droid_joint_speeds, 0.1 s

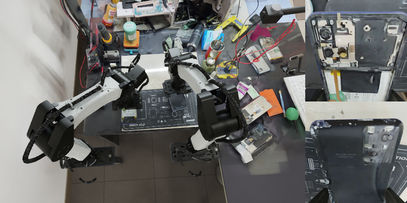R joints 13 95 61 -60 0 4, 255 -167 65, -8 -1 -100, 17 -99 0, 72. L joints -42 93 64 -63 0 -42, 199 48 85, -4 2 -100, -1 -100 -2, 75. Camera -44 -47 864, 32 -1 -95, -6 -100 -1

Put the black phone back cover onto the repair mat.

[-0.01, -0.31, -0.25, -0.03, 0.01, 0.16, 0.40, -0.15, 0.21, 0.15, 0.06, -0.01, -0.15, 0.40]
